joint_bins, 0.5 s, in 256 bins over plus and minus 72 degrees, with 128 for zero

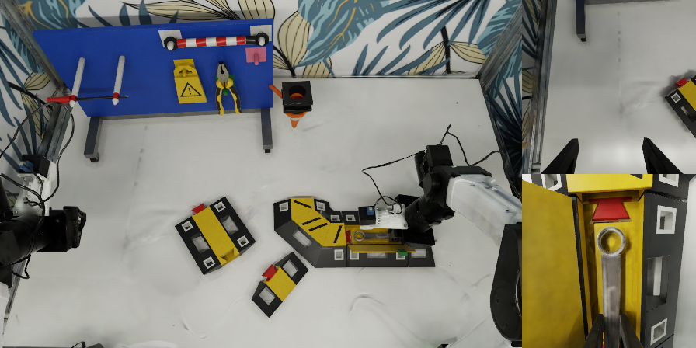R joints -1 100 58 -48 -13 -89, 289 -268 31, -2 23 -97, 100 -3 -2, 14. L joints 19 57 58 -57 12 16, 252 357 218, 57 -1 -82, -1 -100 0, 58. Camera -10 -2 861, 48 2 -88, 1 -100 -2

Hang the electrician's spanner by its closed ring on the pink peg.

135 115 146 116 143 151 0 128 128 128 128 128 128 164
